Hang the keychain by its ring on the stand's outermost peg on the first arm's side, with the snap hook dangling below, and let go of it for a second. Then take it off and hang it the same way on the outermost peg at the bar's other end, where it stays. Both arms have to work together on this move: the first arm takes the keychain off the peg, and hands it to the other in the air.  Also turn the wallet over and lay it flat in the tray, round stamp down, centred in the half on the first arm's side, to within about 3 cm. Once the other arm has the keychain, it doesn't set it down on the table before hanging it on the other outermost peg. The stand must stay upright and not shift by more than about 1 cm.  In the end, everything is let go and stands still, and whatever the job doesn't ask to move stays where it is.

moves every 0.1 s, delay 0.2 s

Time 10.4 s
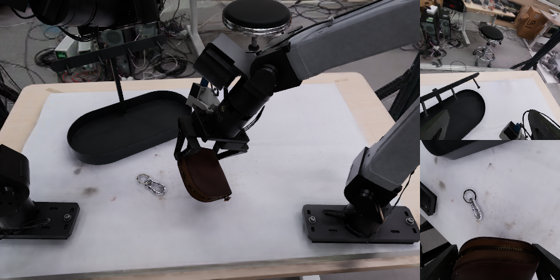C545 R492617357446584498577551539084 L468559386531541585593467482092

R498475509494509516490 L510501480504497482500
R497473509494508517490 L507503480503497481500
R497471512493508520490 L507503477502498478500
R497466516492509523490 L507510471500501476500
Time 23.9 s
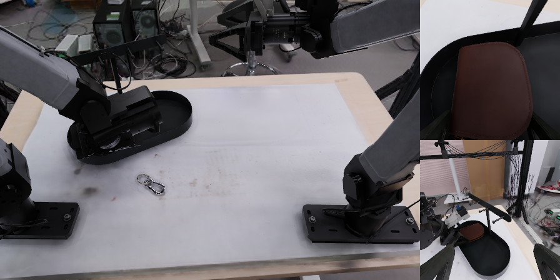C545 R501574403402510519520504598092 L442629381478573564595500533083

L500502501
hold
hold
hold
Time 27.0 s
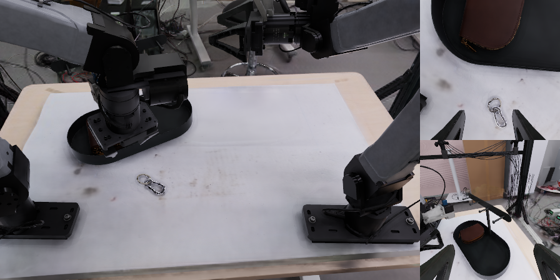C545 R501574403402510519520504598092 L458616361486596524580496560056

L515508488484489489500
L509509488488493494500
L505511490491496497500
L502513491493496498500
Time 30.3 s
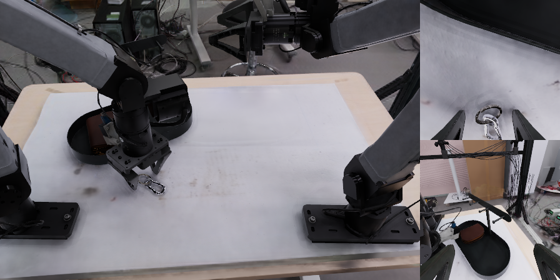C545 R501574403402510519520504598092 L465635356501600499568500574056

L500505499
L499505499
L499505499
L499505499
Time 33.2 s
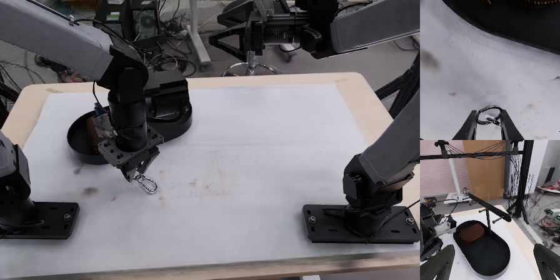C545 R501574403402510519520504598092 L460628354492600501570505571028

L491452522527512506490
L490452523527511505490
L492457523524510504490
L494461522522508502490
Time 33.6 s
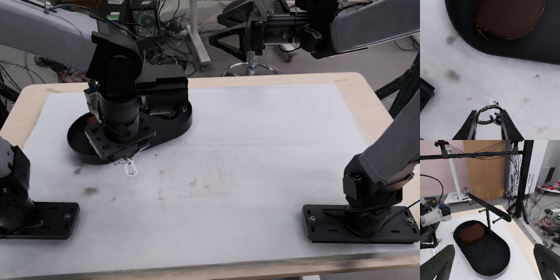C545 R501574403402510519520504598092 L455617356481596522579502561028

L495464520521508501490
L495465518520508501490
L495465518519508501490
L494467518519508502490
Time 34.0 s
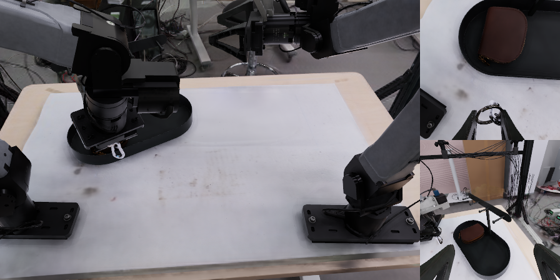C545 R501574403402510519520504598092 L450610360476589539584499555028

L494467518519508502490
L493467517518509502490
L489465519521510504490
L486464521523512506490
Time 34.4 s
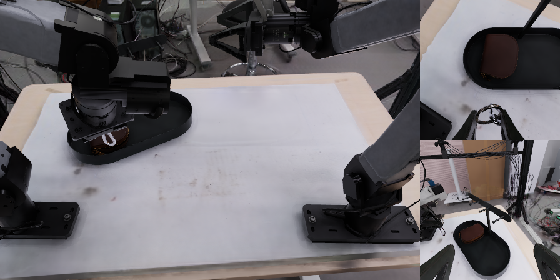C545 R501574403402510519520504598092 L446604364473581552587497550028

L487468520523512507490
L488473518521511508490
L491476516519511508490
L491477515518511508490
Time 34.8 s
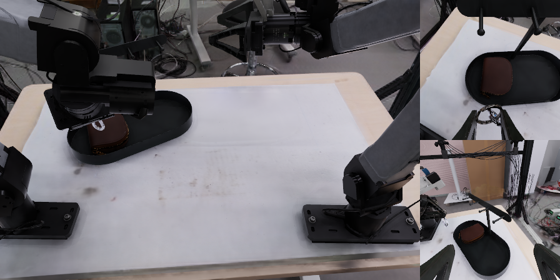C545 R501574403402510519520504598092 L441597368474570566590494542028

L491477516519512509490
L490478518520512511490
L494481515517510509490
L496485514512508506490
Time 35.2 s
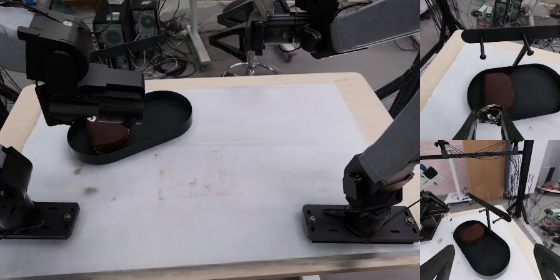C545 R501574403402510519520504598092 L437594372474558577594496535028

L497488513507505503490
L495489512505504503490
L494491510504503504490
L494493509502504504490
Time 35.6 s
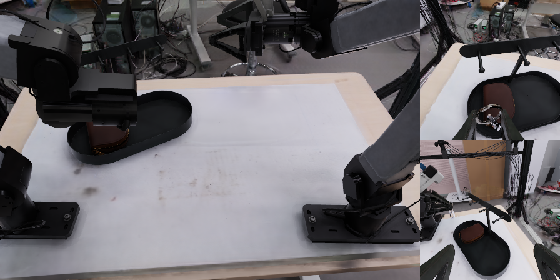C545 R501574403402510519520504598092 L436593375476551583595497530028

L494494509501503503490
L494494509500503503490
L495495506500503504490
L497495503500503504490
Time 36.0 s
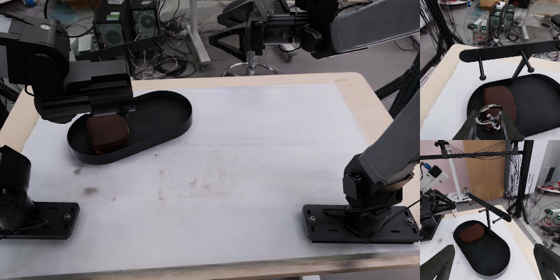C545 R501574403402510519520504598092 L434593378476551583595496530028

L498494501501503503490
L499493501502502501490
L499493502502502500490
L499493502
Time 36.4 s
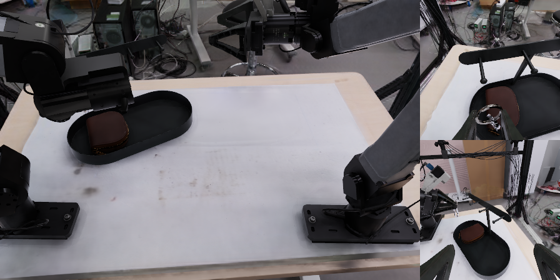C545 R501574403402510519520504598092 L434593378476552582596500528028

L499494502
L499496501
L500497501
L500497501
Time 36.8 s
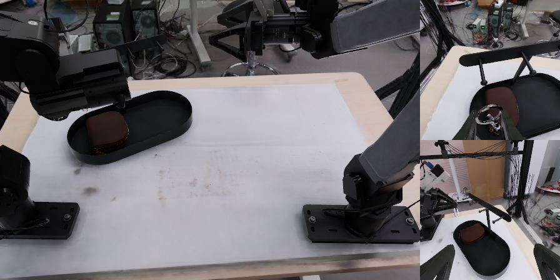C545 R501574403402510519520504598092 L434593379477552582596500527028

L500497501
L500498501
hold
hold
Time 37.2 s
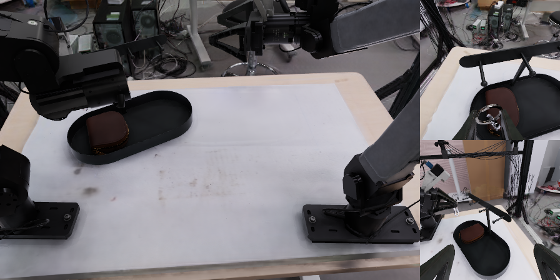C545 R501574403402510519520504598092 L433592379477551583596500527028

hold
hold
L497500506
L494499511
L488500516500501503490
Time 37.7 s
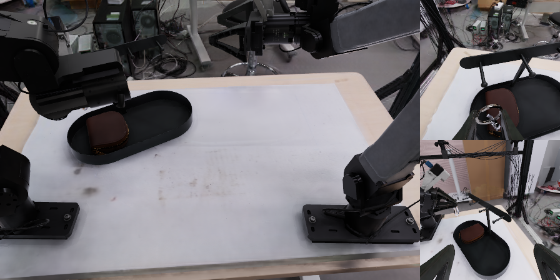C545 R501574403402510519520504598092 L434592379478550583596498527028

L487503517498502506490
L490505511496504509490
L493507508494505509490
L496508508494505507490
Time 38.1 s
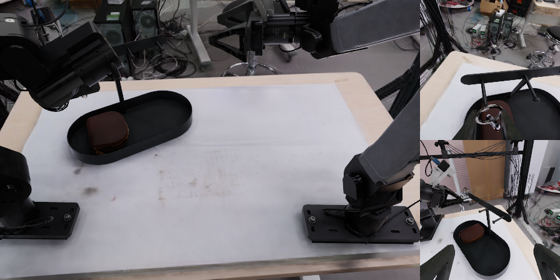C545 R501574403402510519520504598092 L431590385477547585595491531028

L497508506495504505490
L498508505495504504490
L499510504495504503490
L500510504495504502490
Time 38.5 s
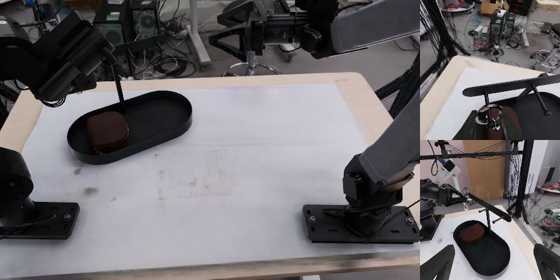C545 R501574403402510519520504598092 L428590389475547585595496530028

L500511503496504502490
L500511504496503501490
L500511504496503501490
L501509502496503501490
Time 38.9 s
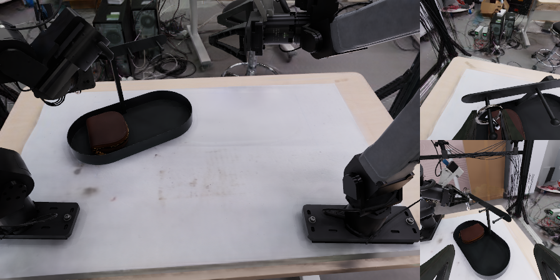C545 R501574403402510519520504598092 L427591391475547585596498529028

L503508499496504501490
L504506499496503500490
L503506499497503499490
L503506499497502499490
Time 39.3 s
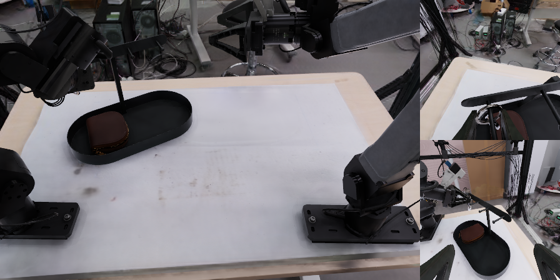C545 R501574403402510519520504598092 L426592392475548584596500529028

L503505499498502499490
L502503499
L501502499
hold
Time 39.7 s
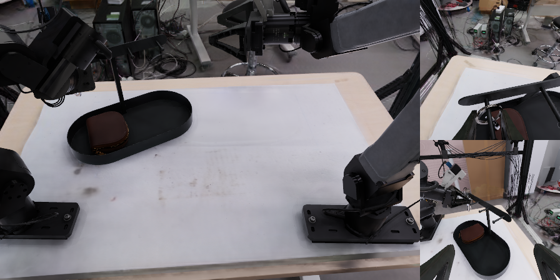C545 R501574403402510519520504598092 L427593391477549584596500527028

hold
R499501498501500499460 L501501500499500500520
R499501496501499499460 L501501500499500500520
R498502494501498499460 L504495499501501500515
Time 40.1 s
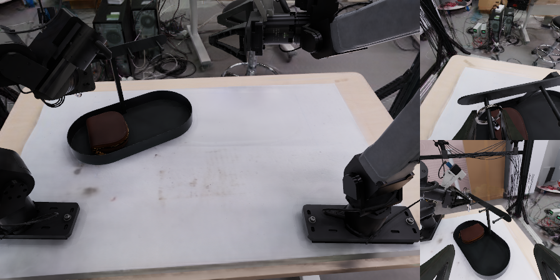C545 R501574403402510519520504598082 L427593391477550584596499527030

R498502491501497499472 L507489498502501501500
R497502488500496499484 L511489485
R497502485501495499500 L516486475504499499500
R496501484501495500500 L515482479503497497473
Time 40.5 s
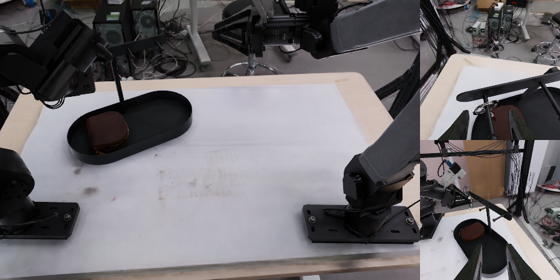C545 R501575402402512519519504598027 L428594389478552583597503524047

R497502483501495500500 L512479489502494495473
R497503483501495500500 L507480498497494498486
R497503483501494499500 L504484502491496502500
R497503483501494499500 L502488502485499504500
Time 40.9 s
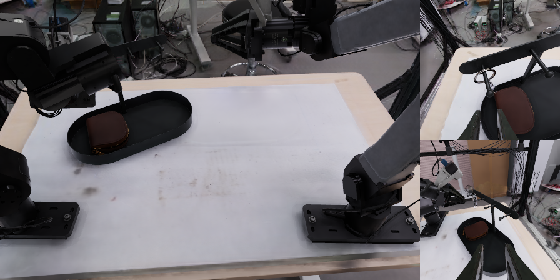C545 R500576399402512515516503599026 L430594381474556579597514522021

R497502484501495500500 L500492502481501506500
R497502483501495500500 L500493501478504506500
R497503483501495500500 L500495500476506506500
R497503483501495499500 L499496499475508504500
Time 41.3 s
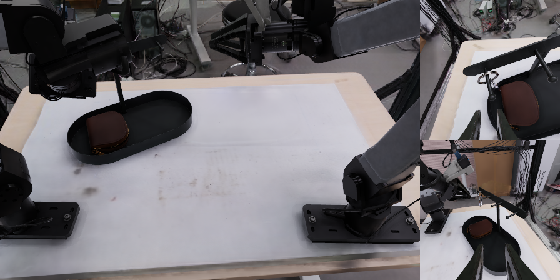C545 R499577396402513512512503599026 L429592382467566568595524522020

R497503483500495499500 L499496499474509503500
R497503483501495499500 L499496499474511501500
R497503483501495500500 L500496499474512499500
R498504483501495500500 L500496499474514496500
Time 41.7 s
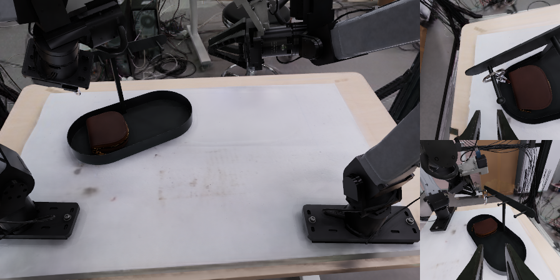C545 R498578392401514508509503600026 L426592381465580549593534511020

R498503484500494500500 L500495499475515493500
R498503484500494499500 L501495498476516490500
R497503483500494499500 L501495498478517487500
R497501483502494500500 L502495499480518484500
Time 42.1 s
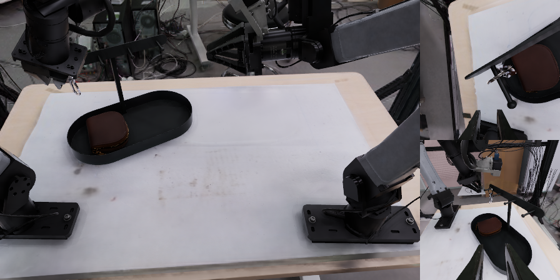C545 R498579389401515505505503600026 L423592381470591528594533495020

R497501483502495500500 L503494499482519482500
R498504483501495500500 L504493500486520479500
R497504483500495500500 L504493501491520477500
R497504484500494499500 L504492501496520475500
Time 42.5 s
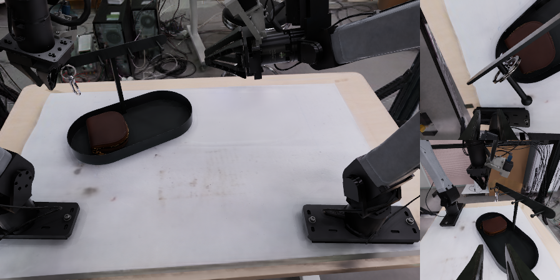C545 R497580386401516501501502600026 L420592379485599508596516479020

R497503484500494499500 L505491501500521473500
R498502484501494500500 L506490502505521473500
R497500484502494500500 L507489502509521473500
R498501484501494500500 L507490501513520474500
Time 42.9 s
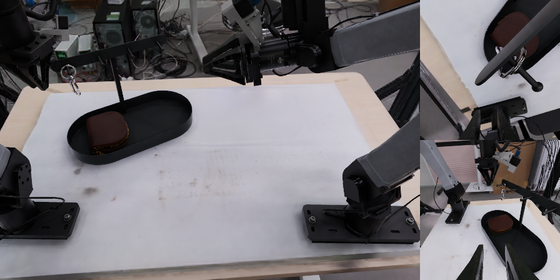C545 R496582382402518497497503600026 L417593379508600501594492467020

R497502485501494500500 L507491500515519475500
R498502486501494500500 L508493500518519477500
R498503486500494500500 L508492501520518478500
R497502487501494500500 L509491502519515481500
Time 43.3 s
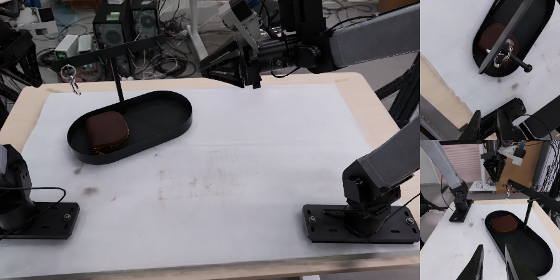C545 R495582379402518493493502600026 L415592379532594508585475453020

R497502487500494500500 L510491503518512484500
R497502488500494499500 L510491504517510487500
R497501490500494499500 L508491503516508488500
R496499492501494500500 L507491503516506489500
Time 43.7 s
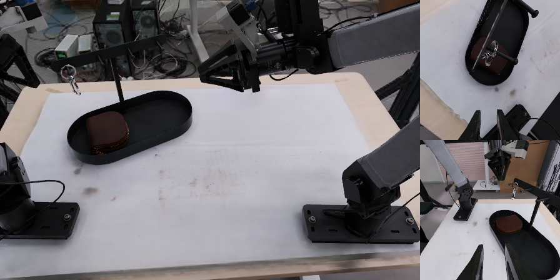C545 R494583377403519489489503599026 L415591379549585517574469441020

R495496494502494501500 L507492504516505489500
R493495495502494501500 L507491504516504489500
R492495495502494501500 L506491505516504490500
R488496495502495501500 L505491505517503490500
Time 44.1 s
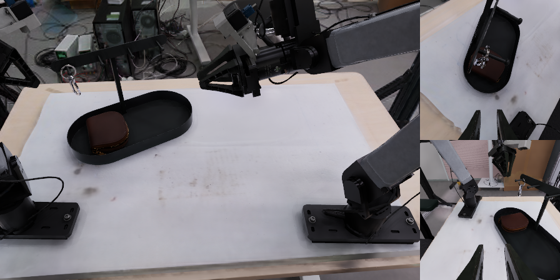C545 R494585375403521485485504599026 L416591379557578525569470434020

R484498495501496501500 L505490505517502491500
R482498496 L505490505517502491500
R484500499 L505490506518501491500
R489499501 L504490506518500492500
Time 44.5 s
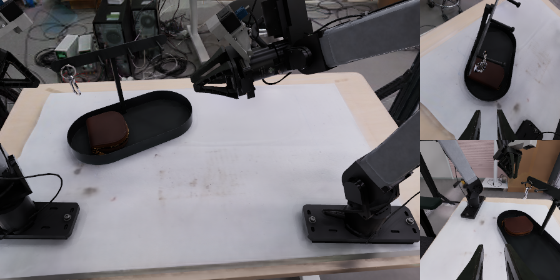C545 R490585372404521480480501598026 L416590380564569534566473430020

R493499503 L504490506518499493500
R495498503 L504489506519499494500
R496497503 L503490506519499494500
R496497502 L502490507523497495500
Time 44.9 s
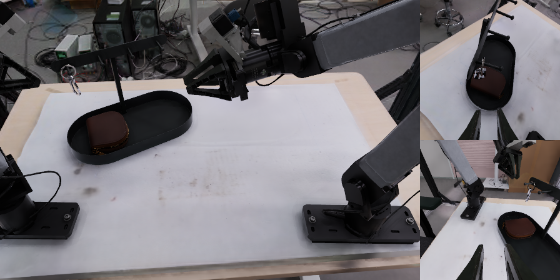C545 R488586372404521480480501598026 L417590380568560543565478427020

R496497502 L502490508527495497500
R497497502 L505491509523496498500
R498497501 L507492509517498498500
R499498501 L507493508510498496500
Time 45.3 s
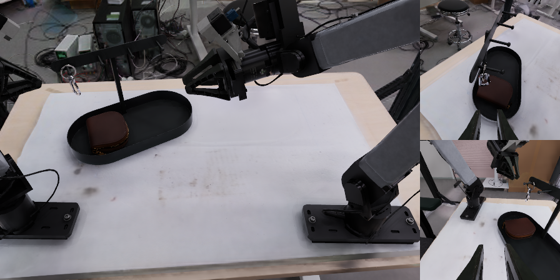C545 R487586372404521480480502598026 L417590381567549556568492427020

L508495506505498495500
L510496506502499494500
L511497505499500494500
L509497504498500493500
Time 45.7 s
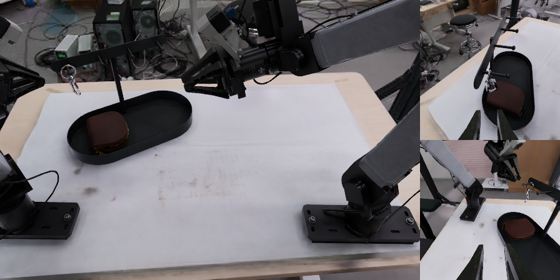C545 R487585373404521480480503598026 L417591383564544563569504428020

L507496502498499493500
L505496501499499494500
L505495501499500495500
L505495501500501496500
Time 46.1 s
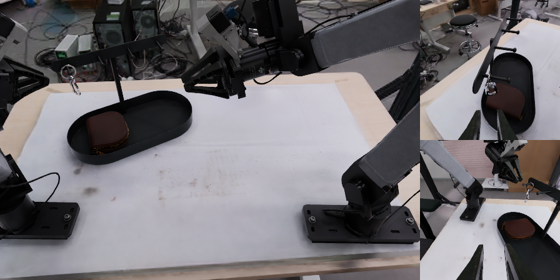C545 R487585373404521480480503598026 L418591384564543563570502428020

L505495501501501497500
L503495501501501497500
L502496501
L501497501
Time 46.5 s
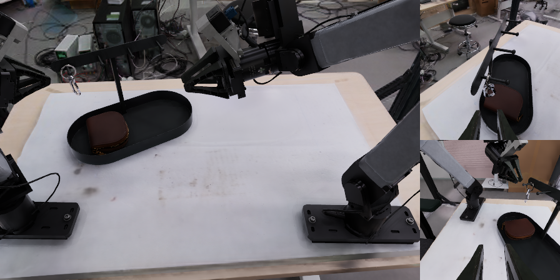C545 R487585373404521480480503598026 L419591384565543563570500428020

hold
hold
hold
hold
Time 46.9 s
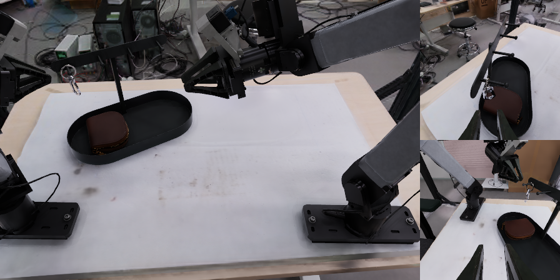C545 R487585373404521480480503598026 L420590385566541563569500428020

L504502506
L506504510
L507506507497499498500
L507510504493497496500
L505511505494497497500
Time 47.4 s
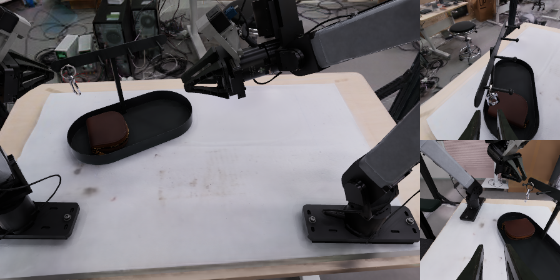C545 R487585373404521480480503598026 L421589388566540563567505426020

L505512504494497498500
L504512503493497498500
L502511502494497499500
L502512503495497500500
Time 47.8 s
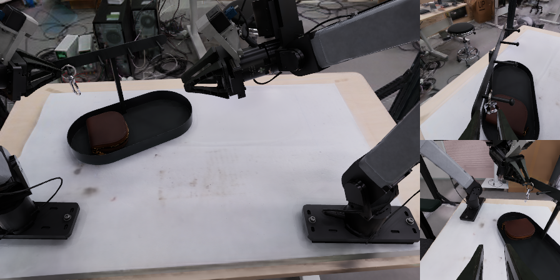C545 R487585373404521480480503598026 L423590390568538563567503426020

L502512504496497500500
L501512503496496501500
L499511501495496501500
L498511500495497501500
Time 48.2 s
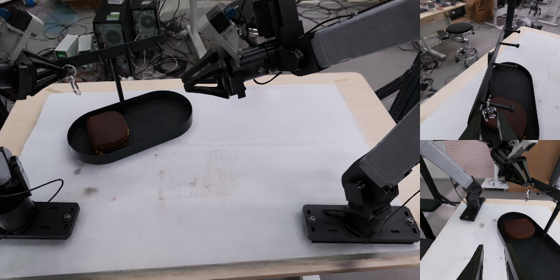C545 R487585373404521480480503598026 L425591391569538562567501426020

L498511500496497501500
L498511499496498501500
L498511499496498502500
L498510499497498502500
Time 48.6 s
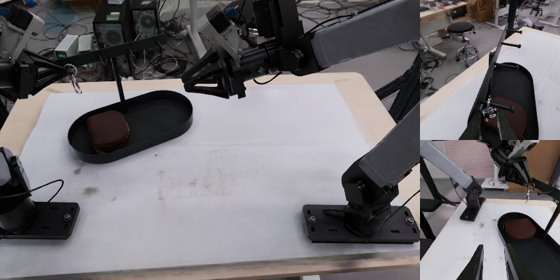C545 R487585373404521480480503598026 L425591392568538563568500427020

L498505500
L499502500
hold
hold
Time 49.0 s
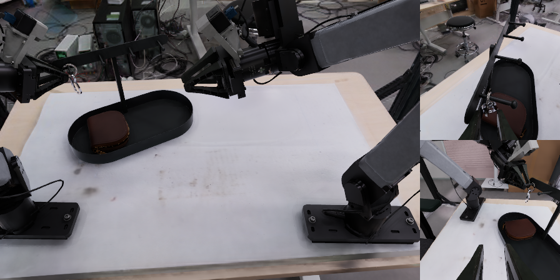C545 R487585373404521480480503598026 L425594391566542562569498428020

hold
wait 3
L500499500501500500480
L500499500501500500480
L500500500500500499495
